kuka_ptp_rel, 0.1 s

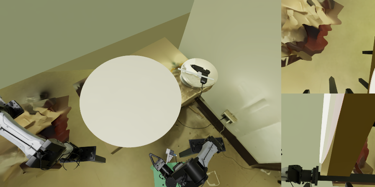R joints 124 145 38 86 83 103, -34 -46 243, 76 65 -5, 4 -12 -99, 39. L joints 53 75 96 -84 6 11, 176 603 563, 37 31 -88, 64 -77 0, 40. Camera -111 19 1245, 45 -3 -89, -7 -100 -1

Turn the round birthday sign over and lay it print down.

END
